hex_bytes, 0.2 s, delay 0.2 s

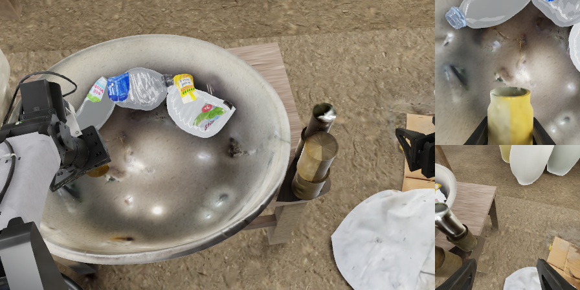R 343 628 356, -26 50 82, 95 -2 31, 70. L -254 709 340, 6 94 34, 89 -20 40, 42. Camera 863, -2 89 46, 100 2 0

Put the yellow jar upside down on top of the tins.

8008008008008008003BF75395974C7237336AFFFF
